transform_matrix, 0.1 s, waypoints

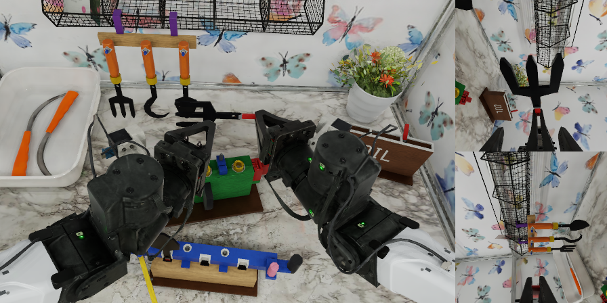R 373 -97 285, 92 39 -10, -11 0 -99, 9. L 323 -3 286, 87 -47 -13, 9 -11 99, 54. Camera 1 -4 698, 59 -7 -80, -3 -100 6
right matrix: 0.389 -0.106 0.915 0.373 -0.920 0.000 0.391 -0.097 -0.042 -0.994 -0.097 0.285; gripper: 0.009
left matrix: 0.483 0.086 0.872 0.323 0.874 -0.112 -0.473 -0.003 0.057 0.990 -0.129 0.286; gripper: 0.054

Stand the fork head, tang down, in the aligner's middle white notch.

right matrix: 0.374 -0.085 0.924 0.371 -0.925 0.036 0.378 -0.091 -0.066 -0.996 -0.065 0.287; gripper: 0.000
left matrix: 0.498 0.073 0.864 0.327 0.867 -0.055 -0.495 -0.005 0.011 0.996 -0.091 0.296; gripper: 0.055
